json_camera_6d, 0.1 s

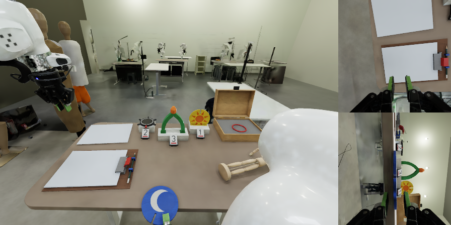R -9 375 471, -16 -47 87, 1 -88 -47, 30. L -432 -18 563, -1 79 62, 100 1 1, 22. Camera 555, 1 -89 -46
{"right": {"position": [-0.009, 0.375, 0.471], "rotation": [-0.988, 0.068, -0.140, 0.006, -0.881, -0.473], "gripper": 0.030}, "left": {"position": [-0.432, -0.018, 0.563], "rotation": [-0.002, -0.618, 0.786, 1.000, 0.007, 0.008], "gripper": 0.022}}

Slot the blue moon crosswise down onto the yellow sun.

{"right": {"position": [-0.011, 0.374, 0.475], "rotation": [-0.987, 0.070, -0.148, 0.007, -0.884, -0.468], "gripper": 0.000}, "left": {"position": [-0.432, -0.018, 0.563], "rotation": [-0.002, -0.618, 0.786, 1.000, 0.007, 0.008], "gripper": 0.022}}
